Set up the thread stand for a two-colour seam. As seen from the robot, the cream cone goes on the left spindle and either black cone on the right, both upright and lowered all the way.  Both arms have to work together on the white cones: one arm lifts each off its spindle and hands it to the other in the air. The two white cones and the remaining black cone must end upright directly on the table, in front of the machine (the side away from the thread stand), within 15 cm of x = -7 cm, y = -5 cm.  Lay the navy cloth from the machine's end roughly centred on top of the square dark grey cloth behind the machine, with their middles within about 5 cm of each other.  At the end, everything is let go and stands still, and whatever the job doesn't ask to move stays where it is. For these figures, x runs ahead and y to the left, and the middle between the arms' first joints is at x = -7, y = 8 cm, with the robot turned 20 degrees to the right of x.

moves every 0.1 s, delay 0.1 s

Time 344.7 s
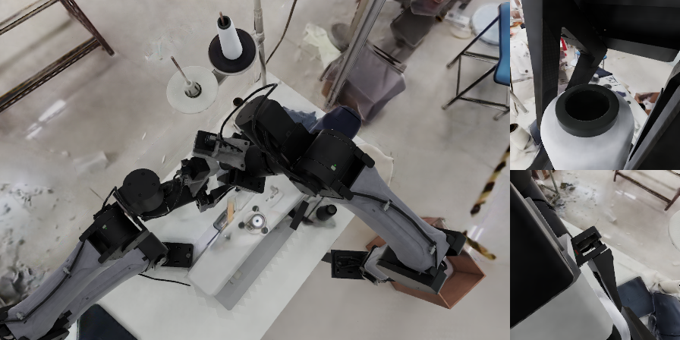C575 R482636287430571508514503599047 L488646287586526543545499411052

R499494501503500503482 L500491500503499497490
R499494501503500503482 L500491500503499497490
R499494501502500503482 L500491500503499497490
R499494501502500503490 L500491501503499497533
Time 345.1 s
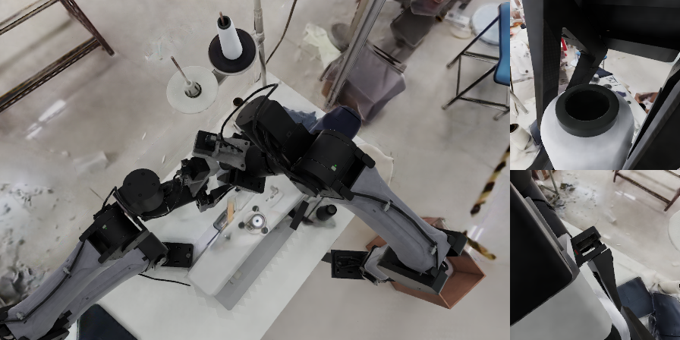C575 R482636287430571508514502599047 L488646287586526543545499411052

R499494501502500502490 L500492501502499497533
R500494500 L500497500501499498522
R501492500 L500512501496500503500
R503495499 L501517501495500505500
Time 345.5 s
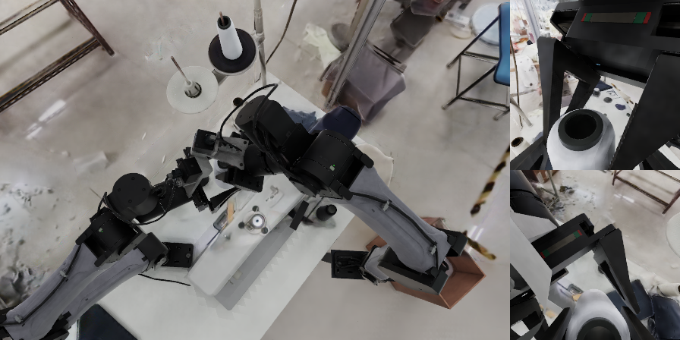C575 R481636288429570509514502599047 L488639287588517545545502411083

R503495499 L501517501495500505500
R511494499 L492516497495500505500
R518494499 L482514491495500504500
R532493496 L472516487495499505507
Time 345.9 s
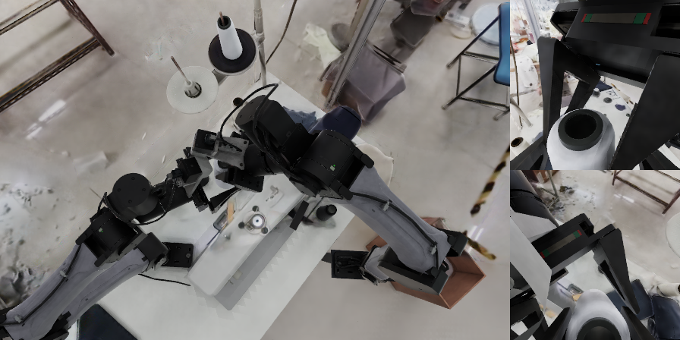C575 R482636288429570509514502599047 L487639287588517545546502411083

R542494493 L464516481495500505507
R535496491 L474521482494502506500
R527498479499495500490 L486525493493501507500
R521503468499494500490 L495526503492499507500
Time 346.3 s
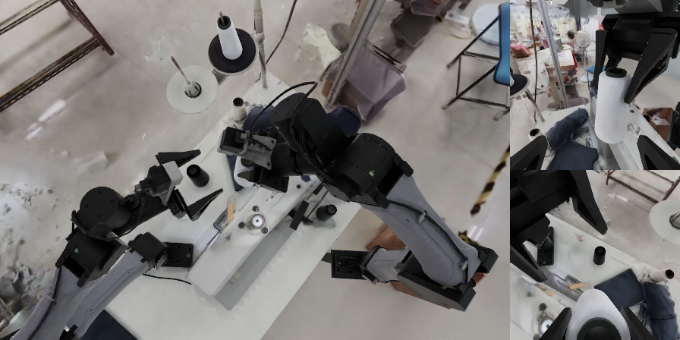C575 R493633288429569513517499598047 L477635284585512551551503414090

R519507467498494499490 L497525507493498507500
R518505463499494499490 L501522519494493505500
R516504460500494500490 L504520530494488504500
R516509458499494499490 L506516538495484503500
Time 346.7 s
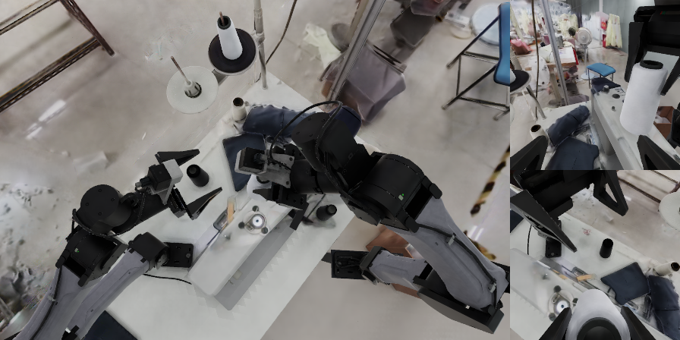C575 R500633278429569511514499599047 L476637286584515553553502415090

R517513460499496499490 L506511542497481502500
R517515464500498499490 L504506544499479500500
R515517467500499499490 L502501544501478499500
R513519471501500500490 L501497544502478498500
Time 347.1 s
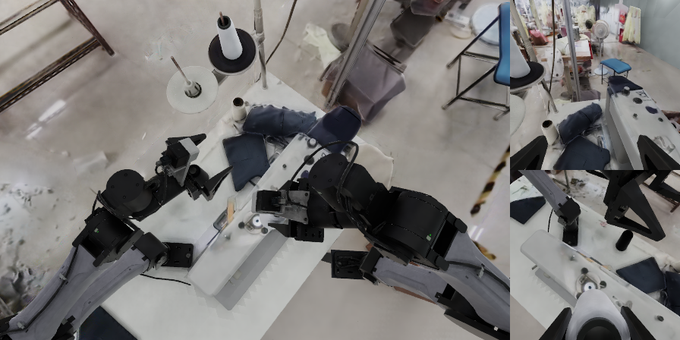C575 R507637263429570505506499600047 L480640298574519564565500424090

R511521474501500500490 L500493543502477497500
R510523476 L500490541503478496500
R508525478501501501490 L499490539503478496500
R506528480502501502490 L498490538504478496500
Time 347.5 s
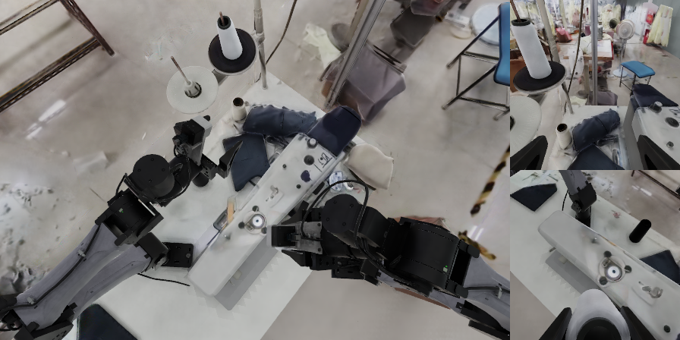C575 R513644251430572502502499600047 L483641310561519577579500438090

R505529482502502502490 L498490537504478496500
R503530484502502502490 L498492537504478496500
R502531486502502503490 L498493536503478496500
R501532489502503503490 L497493534503478496500
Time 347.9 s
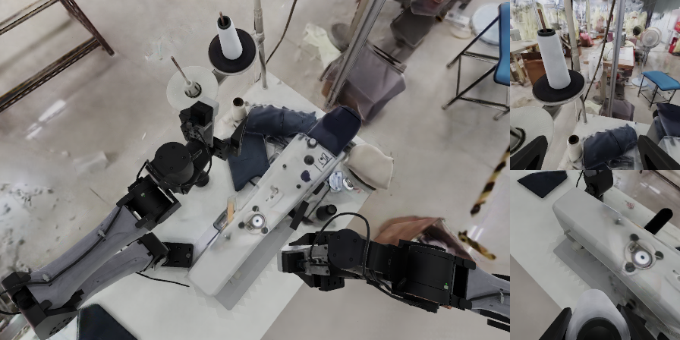C575 R518655242431572499497498600047 L485639322545514588589499454090

R500533490502503503490 L497494533503478497500
R498533492502503504490 L496496532503478497500
R497533493501503504490 L495498530503479497500
R496535494501503504490 L495500529502479497500
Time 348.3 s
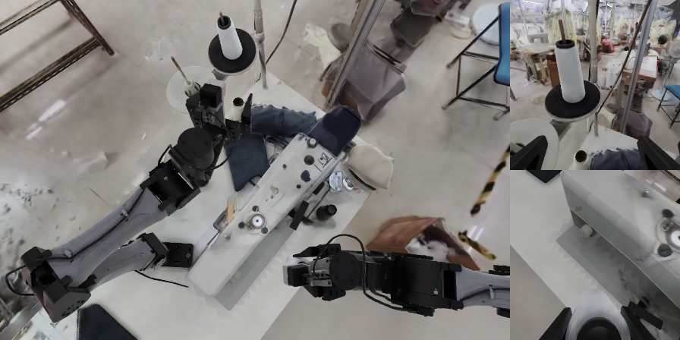C575 R521668236432573498494497600047 L486637332528510596596498472090

R495535494501503505490 L495501528502479498500
R494535495502503505490 L496501527502480498500
R494535498502504505490 L495503533502482499500
R492535500501504505490 L494505539501484499500
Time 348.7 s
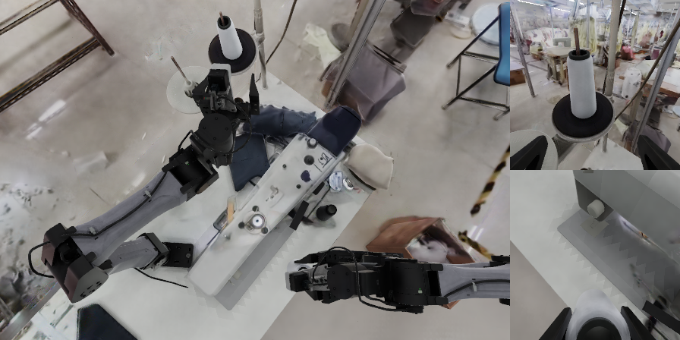C575 R523682232432573497492497600047 L487636341510506599599495490090

R492534501501504505490 L493507542500486500500
R491529502501504505490 L490508541499490500500
R490521502501503506490 L490510536498493501500
R489514503501503506490 L492510530498496502500
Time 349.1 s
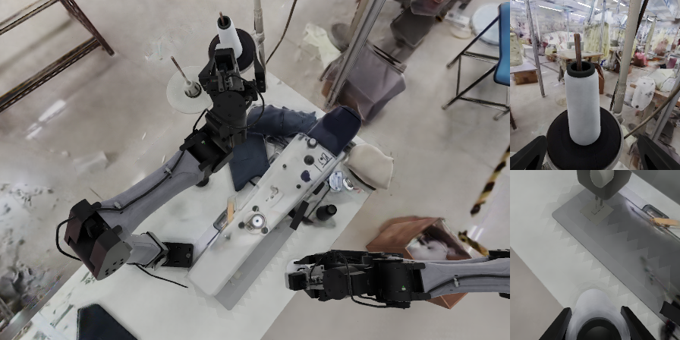C575 R524695231432574498493496600047 L487635352499503600600492501090

R490510503500503506490 L496511526498498502500
R491508503500503505490 L499513522497500503500
R493507503500503504490 L500514518496501503500
R494506503501503503490 L501514516496502504500
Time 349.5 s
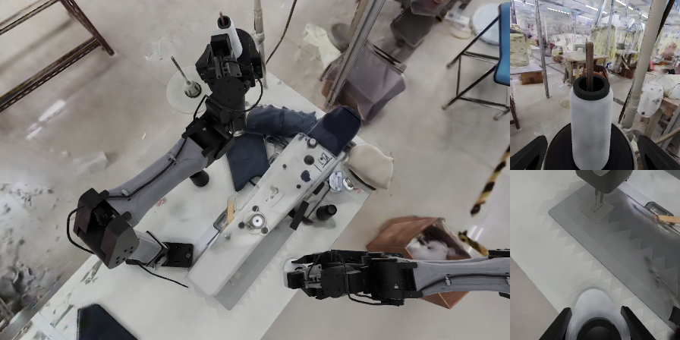C575 R523699231431572498493496600047 L484634359495502600599491506090

R494506503501503503490 L502515515496502504500
R495507503501503503490 L502517516496502504500
R495508503500502503490 L502518516495502504500
R495508503500502502490 L502517516496502504500
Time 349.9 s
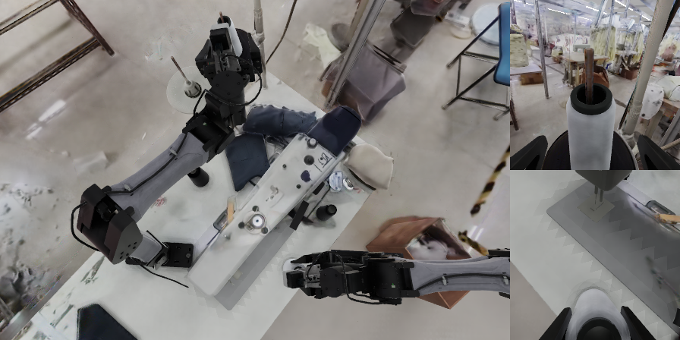C575 R523702231430572499494496600047 L484634362495501600599490506090

R495504503500502503490 L502515513496502504500
R496503502 L502516510496502504500
R497503502 L502516508495502504500
R498504502 L502516507495501504500
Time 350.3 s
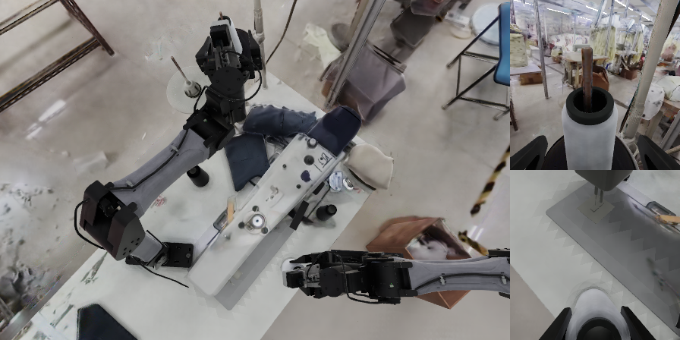C575 R522702231429570499494496600047 L484634364495501600599490505090

R498504502 L502516507496501504500
R498504502 L502518507495501505500
R499504502 L501518506495501505500
R500504502 L501513504496501504500
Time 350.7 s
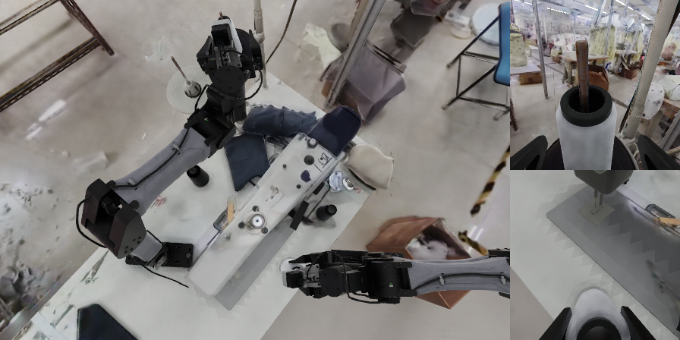C575 R521702231427569498494496600047 L485636365495502600599491505090

R501504502 L500508501497501503500
R502503502 L500505500498501502500
R502503502 L500504500
R502503502 L499503500
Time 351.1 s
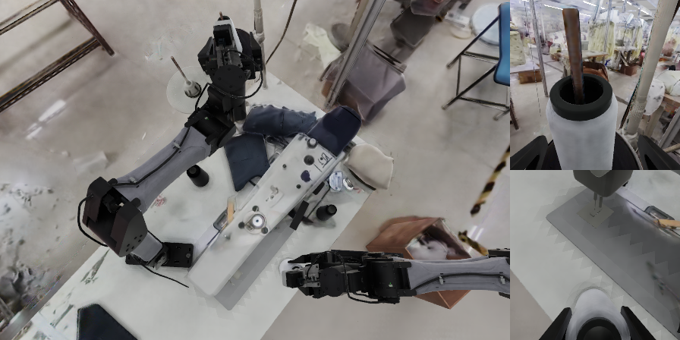C575 R521702231427568499494496600047 L485637366496504600600492504090

R502503502 L499502500
R502502502
R502502501
R502502501
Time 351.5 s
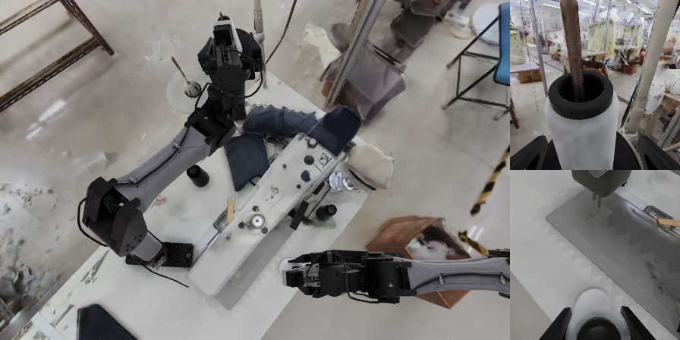C575 R521702232427568499495496600047 L485638366496505600600493504090

R502502501
R502502501
R502502500
R502502500
R502502500
R502502500
R502502500
R502502500
R502502500
R502502500501500498530 L500501499500499500460
R502502500501500498530 L500501499500499500460
R500501500500500499522 L500501499500500500460
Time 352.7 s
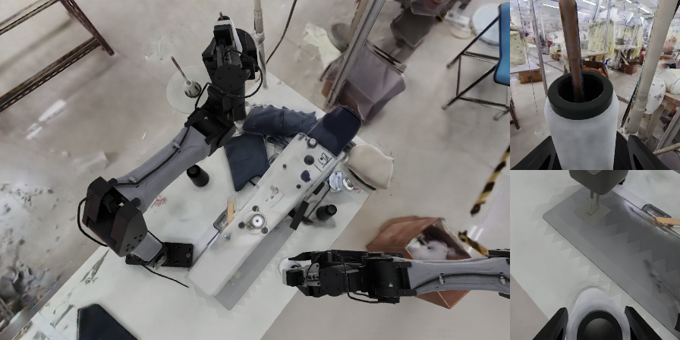C575 R522703233429570502497495600075 L485638366496505600600493504051

R497497497 L500501500500500500476
R495496496 L500500499500500500483
R495496496 L500500499500500500483
R495495497 L500500500500500500483
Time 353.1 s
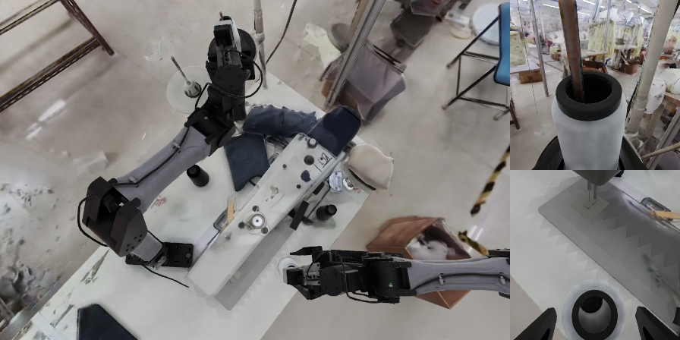C575 R523703233429571502497494600076 L485638366496505600600493504046

R496489497499499503500 L499492498
R497483498499499503500 L498484497
R499469498499499503500 L497467495
R502455498499499503500 L495449492
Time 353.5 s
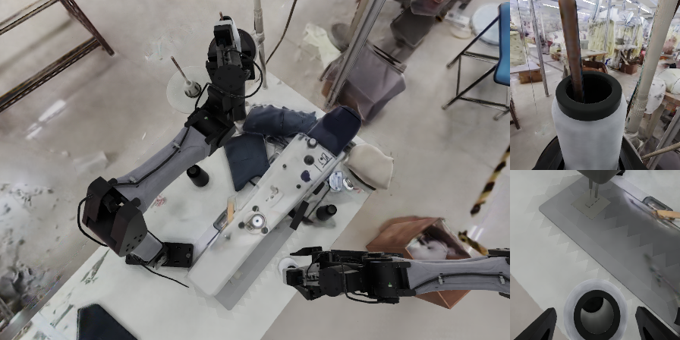C575 R522702233430571501496494600076 L485638366496506600600494504046

R501444503 L493427489
R502445507499500500500 L490411485503500498490
R504464506499500499506 L490427485503500498490
R500470511499500497506 L490428482503501498490
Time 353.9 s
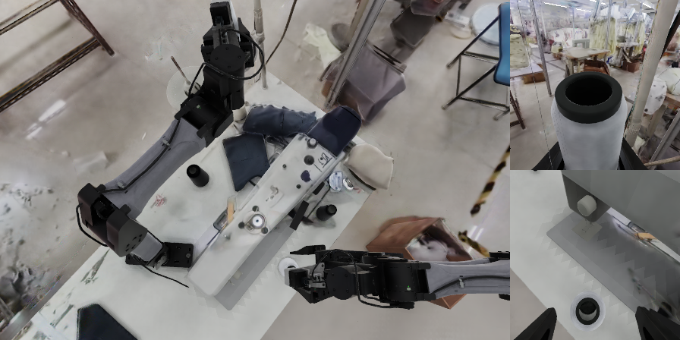C575 R520683235425566504500494600079 L484620365495506600600494505046

R496473515499499495500 L489430481
R490461523499500497500 L491429476500504500490
R487453522499498500500 L493434472500508500490
R489455519499496500506 L500467468497513503490
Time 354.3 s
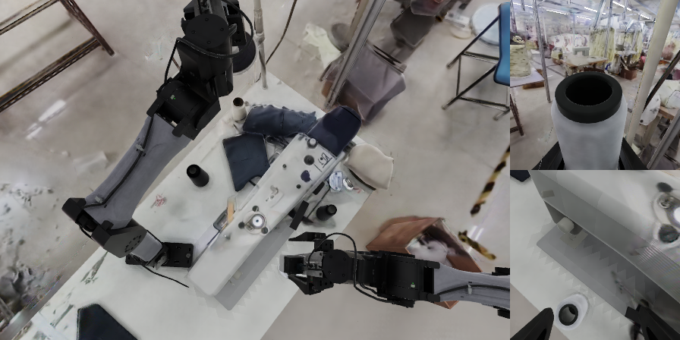C575 R518675243428569508506494600081 L481600360496503600600492504046

R491460517499495500506 L504490464495518505490
R495470510498495499500 L503495465496517504490
R496472511498496499500 L503495458499519502490
R496470513498496499500 L504495453501521500490
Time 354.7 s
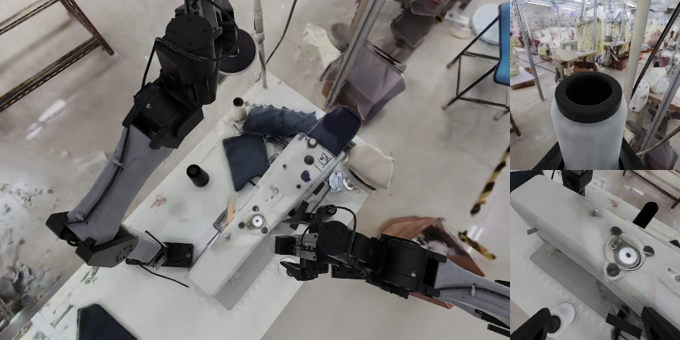C575 R513664252429570509507495600087 L481600352510511599599498490046

R497470514498497501500 L505496455502520500490
R497469514498497501500 L508494455503521498490
R498472514497497500500 L509495455504521497490
R497472515497497500500 L509497456504521496490
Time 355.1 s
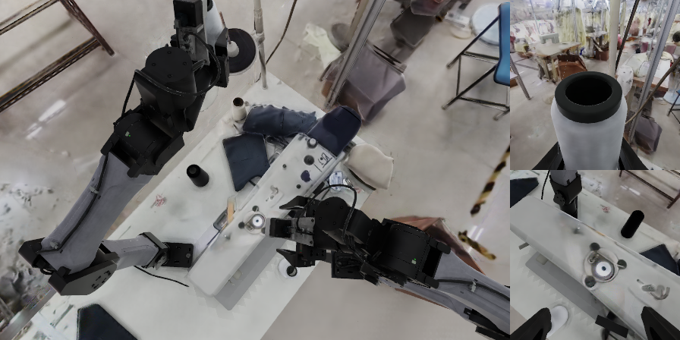C575 R511656259429570510510495599087 L481608342524517595597501475046

R498472516497497501505 L510495456506521495490
R500473515497497501505 L511492456507521494490
R500473516497497501500 L511492455507521494490
R500474516497497501500 L511492456507522494490
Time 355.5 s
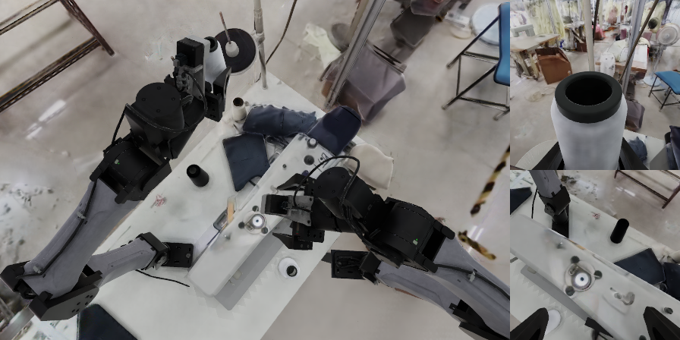C575 R510647268429570512513496599091 L482618330540523589591501459046

R500475517496497501500 L510493456507522494490
R501476517496497501500 L511495456507522494490
R497478516496497501500 L511496456507521494490
R493481513496497501500 L511496456507521494490
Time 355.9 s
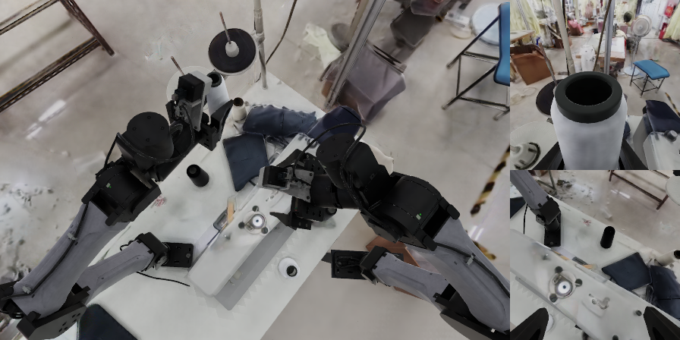C575 R508638278429569513516497599091 L483628317557526578581500441046

R490482512496497500500 L511497456507521494490
R494488506496497500500 L509488467508517493490
R489490504496497501500 L510489467507517493490
R484493502496497501500 L510492465507518493490
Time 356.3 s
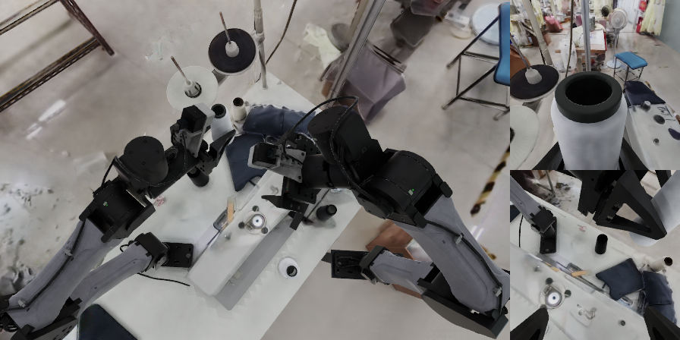C575 R504635283429569513516498599091 L485635307568528568571499429046

R476491505497498501500 L509499459506519494490
R481494501497498501500 L508491467507516494490
R477496499496499500500 L508489469507515494490
R476496499497500500500 L508490472507514494490
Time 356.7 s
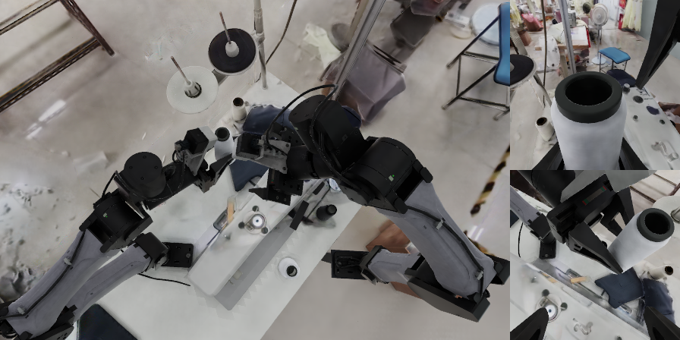C575 R498633286428569511513498599091 L486641299576529559562498421045

R473496501 L507494471506514494490
R481500501 L507488477506511494490
R485499503 L506483481507510493490
R487496503 L506482483507509493490
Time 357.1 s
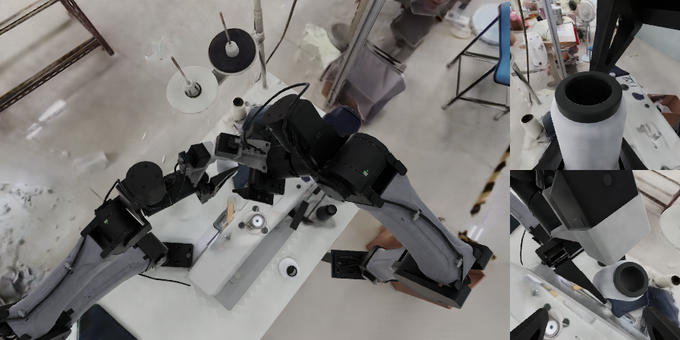C575 R490634286429570509512500599091 L486646293581530551554498416045

R486495503 L505484484507508493490
R488497502 L505482485507507493490
R490498502 L505480486507507493490
R493498501 L504477489507506493490
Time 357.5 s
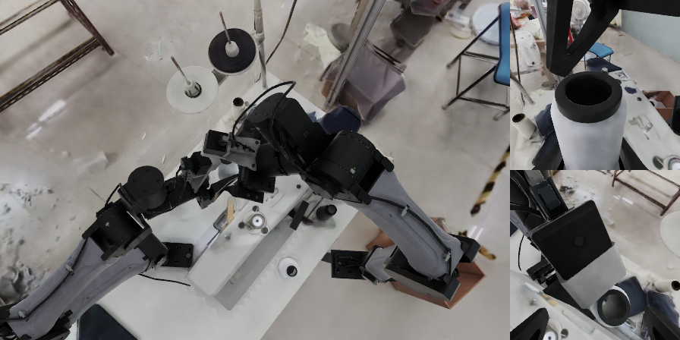C575 R485633287429569509513500599091 L487649289583531547550497413045

R493497501 L504476491507505493490
R493498501 L504477493507504493490
R492498501 L503477493506504493490
R494500500 L503477494506504493490
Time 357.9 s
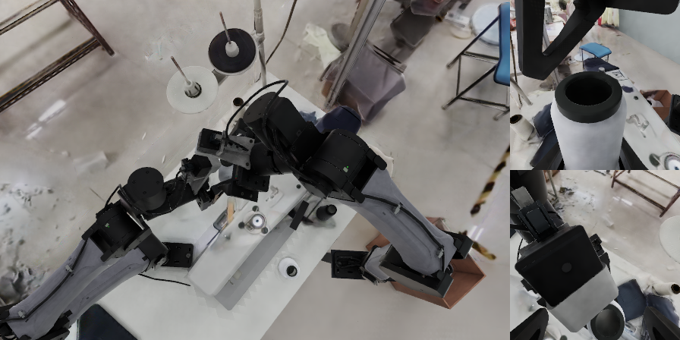C575 R483633287428569510513499599091 L487649289583530546549497413045

R497500500 L503476494507504493490
L503478495506503494490
L502483497505502495490
L501489498503501497490
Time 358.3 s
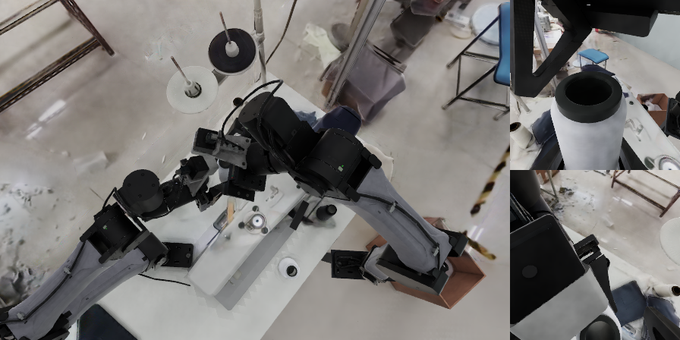C575 R482633288428569510513499599091 L488645288586525545546499411045

L501493499
L500496500
L500498500
L499498501
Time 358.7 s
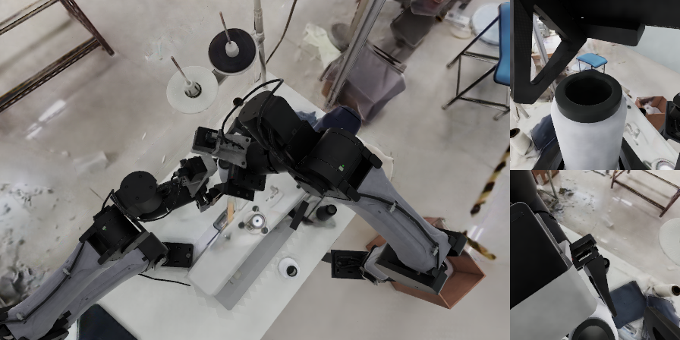C575 R482632288428569510514500599091 L488644287587523544545500411045

L499498501
L499498501
L499498501
L499498501
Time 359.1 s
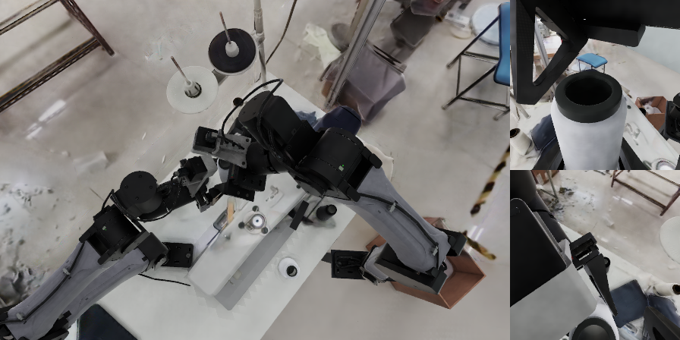C575 R482632288428569510514500599091 L488644287587522544545500411045

L499498501
hold
hold
hold
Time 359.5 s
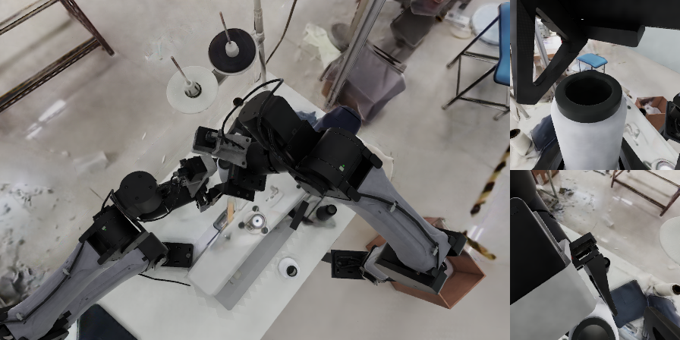C575 R482632288428569510514500599091 L488643287587522544545500411045

hold
hold
R500501500500500500460
R500501500500500500460
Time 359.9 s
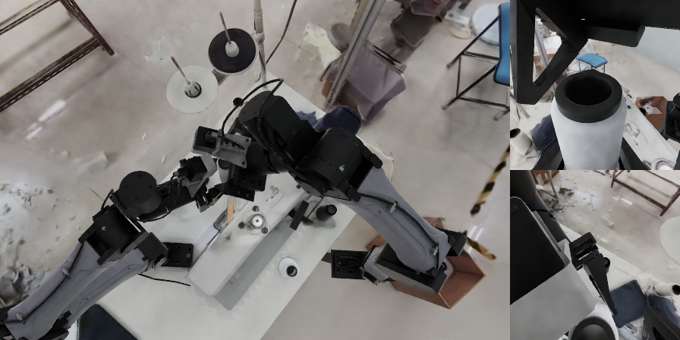C575 R482632288428569510514500599082 L488643287587522544545500411045

R500501500500500500460
R500501500500500500467 L501506500
R500501500500500500477 L501506500
R500500502500501500481 L500506501
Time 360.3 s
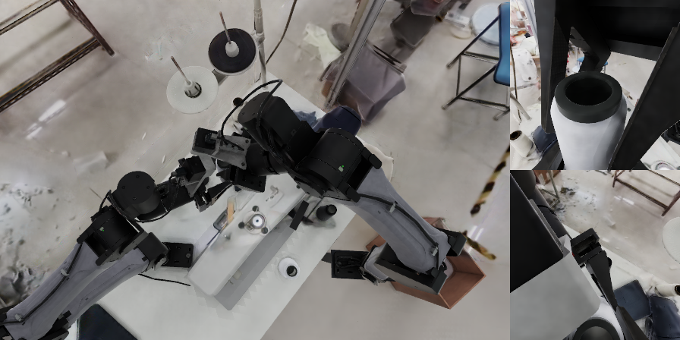C575 R482632287428569509513501599039 L488642287587521544545500411045

R500501502500501500481 L500506501
R500500502500501500481 L500505501
R500500502 L501505500499500501540
L500505501499500501540
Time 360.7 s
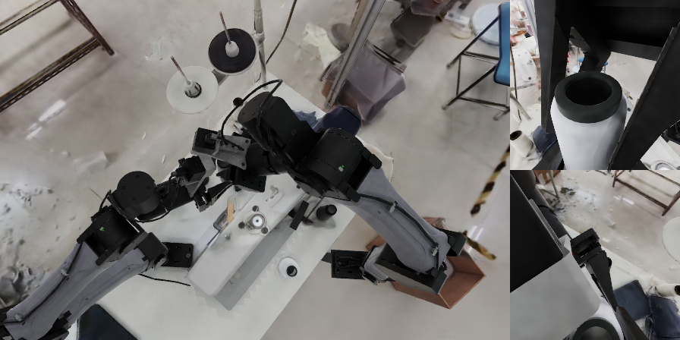C575 R482632287428569509513501599039 L488642287587521544545500411052

L500505501499500501526
L500505501
L501505499
L501505499
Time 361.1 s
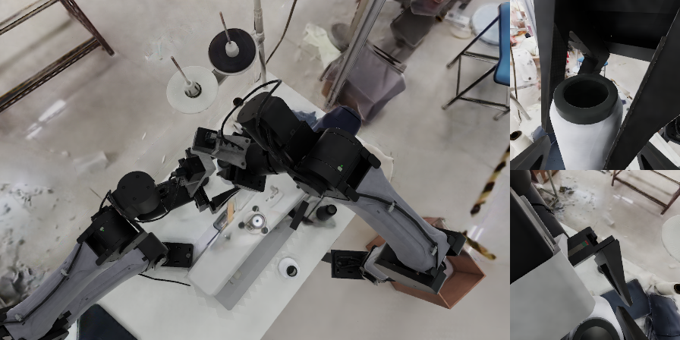C575 R482633287429570509514501599039 L488642287587521544545500411084

R508498500 L497504498
R516497501 L492503497
R530495497 L486502492
R543485492502499503490 L480501488
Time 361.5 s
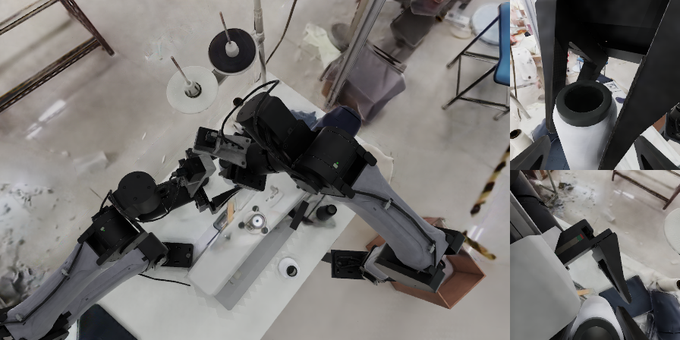C575 R483637289431572509516503599039 L487642287587521545546500411084

R544476485504497505490 L480504486
R541472472505497507490 L480510486497502503507
R537478463504497506490 L480515486496503505507
R535486459502498504490 L479517486495503505500
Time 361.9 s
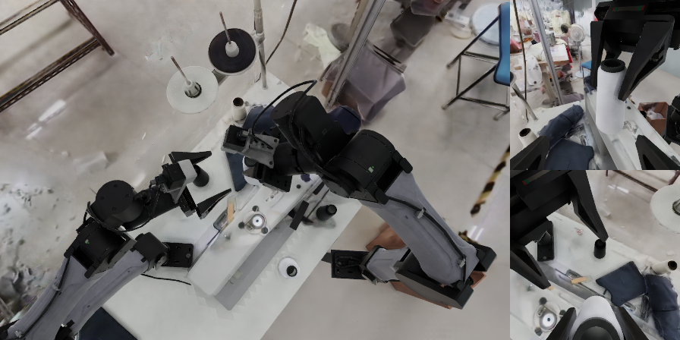C575 R498636285433573512520503598039 L479639284587516547548502412090

R533488462503500504490 L482521489495504505500
R532493462503501504490 L485524490495506506500
R533498462503503503490 L487526492495507506500
R522494476503503504490 L492520490495507504500
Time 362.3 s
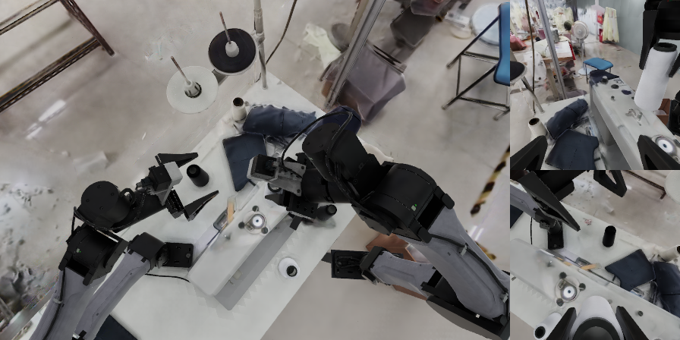C575 R507637275433573511520503598039 L473642285585519549549502413090

R520496480504503504490 L494523492495508504500
R521503480504504504490 L493526495496509504500
R527511474503504503490 L489530500495508504500
R520501481504503505490 L494525498495508504500
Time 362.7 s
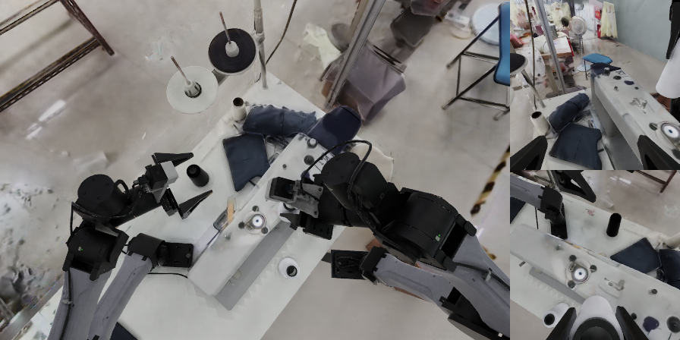C575 R514641267434574513522503597039 L469647287586521547548503412090

R518501485505504506490 L496526496494509503500
R516509487505504505490 L495527497495509503500
R521520482504504504490 L490532501495508503500
R515508489505504505490 L494526498494507502500
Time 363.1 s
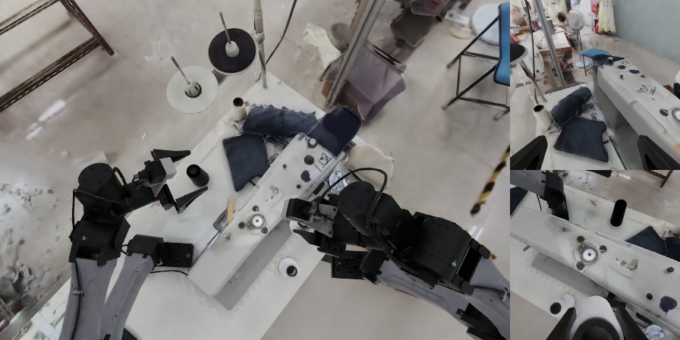C575 R521648260435575514525503597039 L466653290586525545545504411090

R513508492506504506490 L495525495495508501500
R511513494506504507490 L494524495496509501500
R514525490505504505490 L490529498495508501500
R510512494504504506490 L494525496494507500500
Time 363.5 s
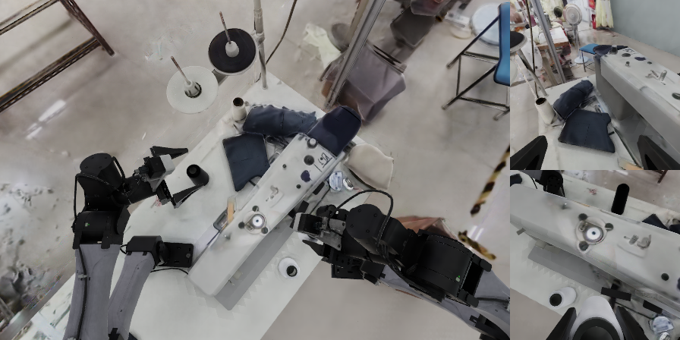C575 R528659255436575517528502596039 L462660294586528542542506410090

R507510497505504507490 L495524493494507499500
R506515499505505508490 L494523493495508499500
R509527496505504506490 L491526496495507498500
R507515498505503506490 L495521493494507498500
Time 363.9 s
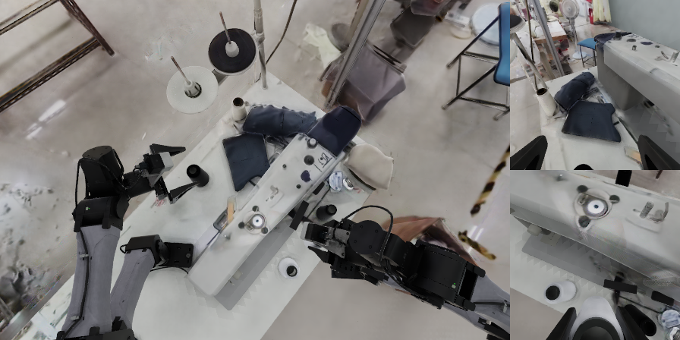C575 R532669251437575519530501595039 L458668297587531539540505408090

R504512501505503507490 L496518492496507497500
R502516503505504508490 L495517491497507496500
R505529500505503506490 L492521494496506495500
R502516501505502506490 L496515492495505495500
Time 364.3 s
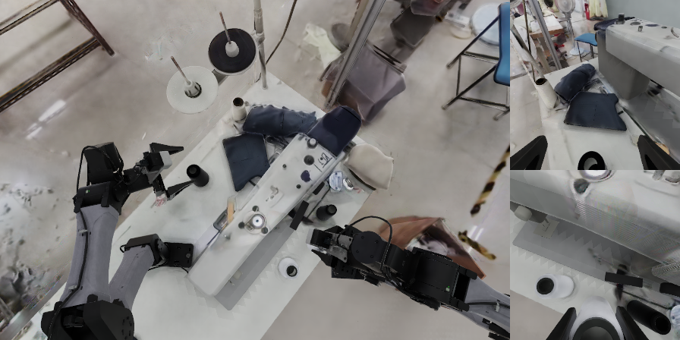C575 R535677250436574521532500595039 L455675299587533537537506407090

R499514503505502507490 L497511491496505495500
R497516505505503508490 L497508490497505494500
R499525503505502508490 L495512493495504493500
R498516503504502507490 L498506493496504493500
